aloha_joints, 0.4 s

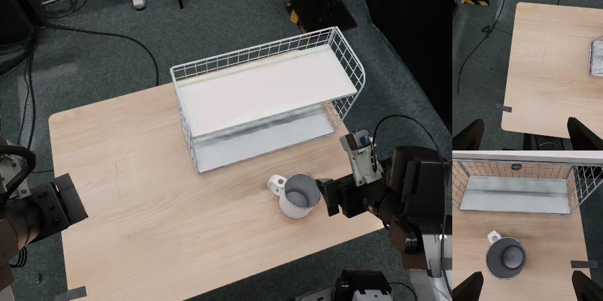R joints -20 41 48 -55 -15 -17, 217 -262 209, 70 3 -72, 4 -100 1, 92. L joints 2 78 101 -83 -3 -4, 287 250 323, 50 8 -86, 12 -99 -2, 91. Camera 59 30 812, 42 -14 -90, -32 -95 0
[0.031, 1.359, 1.768, -1.453, -0.061, -0.067, 0.99, -0.345, 0.715, 0.837, -0.957, -0.261, -0.293, 1.00]

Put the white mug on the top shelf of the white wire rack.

[0.228, 1.357, 1.789, -1.504, 0.102, 0.177, 1.00, 0.175, 0.401, 0.521, -0.929, 0.109, 0.113, 1.00]
